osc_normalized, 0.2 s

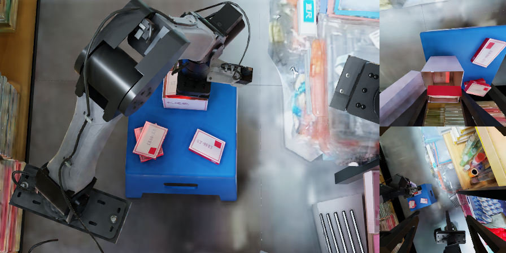R 277 -175 783, 46 0 -89, -1 -100 0, 92. L 332 108 378, 1 4 -100, -97 -26 -2, 57. Camera -9 0 1459, 22 7 -97, 34 -94 1

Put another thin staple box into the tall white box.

[0.000, 0.000, 0.000, 0.000, 0.000, 0.000, -1.00, -0.003, -0.005, -0.050, 0.000, 0.000, 0.000, 0.07]
